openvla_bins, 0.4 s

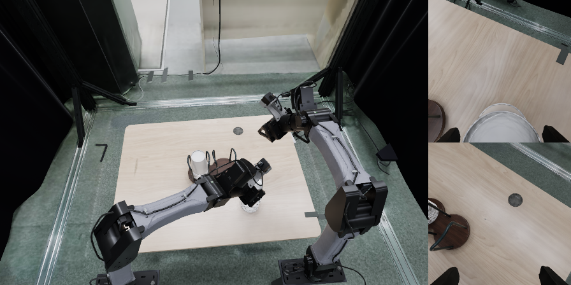R 194 -60 891, -44 2 90, 74 -56 37, 73. L 139 143 841, 60 6 79, 56 68 -47, 76. Camera 954, -2 -56 -83

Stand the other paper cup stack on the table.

99 140 130 130 114 104 204 115 127 110 123 123 134 210
